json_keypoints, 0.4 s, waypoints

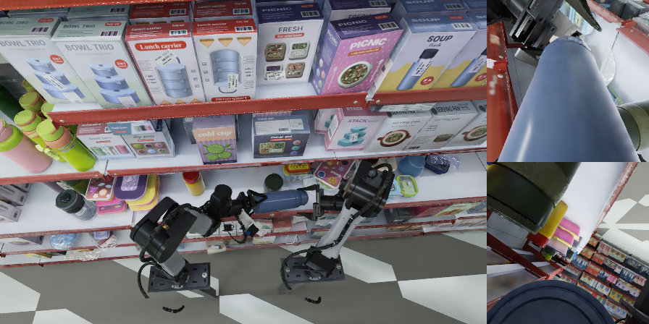R 255 -230 194, 29 86 -43, -86 3 -51, 92. L 230 -66 266, 26 -89 -38, -17 34 -92, 74. Camera -119 -1 1181, 50 -1 -87, -5 -100 -2
{"right": {"points": [220.3, -332.7, 245.9, 302.9, -231.9, 222.4, 206.3, -228.3, 165.7]}, "left": {"points": [199.3, 40.8, 310.9, 222.6, -49.8, 222.3, 238.3, -82.1, 309.5]}}

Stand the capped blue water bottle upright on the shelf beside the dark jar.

{"right": {"points": [207.3, -324.4, 279.5, 304.7, -240.0, 248.1, 212.7, -233.7, 183.0]}, "left": {"points": [200.2, 41.4, 312.3, 221.7, -54.3, 233.9, 239.0, -77.6, 302.0]}}
